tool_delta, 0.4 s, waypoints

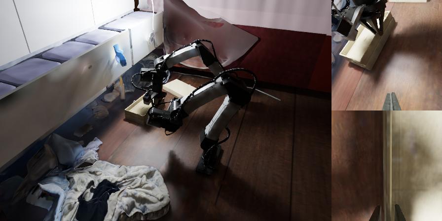R -63 797 1212, -12 97 -20, -86 0 50, 16. L -7 729 993, -16 48 86, 91 40 -6, 0. Camera 851, 0 56 83, 100 0 0

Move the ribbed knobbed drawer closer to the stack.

R478484454501500500534 L500501501499500499500
